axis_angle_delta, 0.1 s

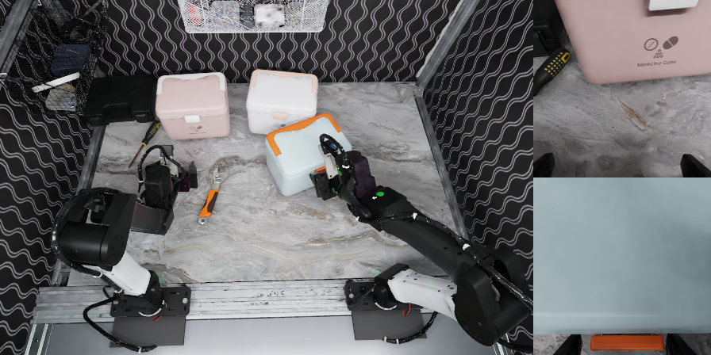R 311 -157 126, 70 28 -66, 38 -93 1, 62. L 384 269 57, 90 -1 -43, -4 -100 -5, 96. Camera -99 17 897, 46 -2 -89, -3 -100 1

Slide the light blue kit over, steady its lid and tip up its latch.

right position: 0.0 0.1 -0.1; rotation: 0.29 0.96 0.02 0.5; gripper: 5.1
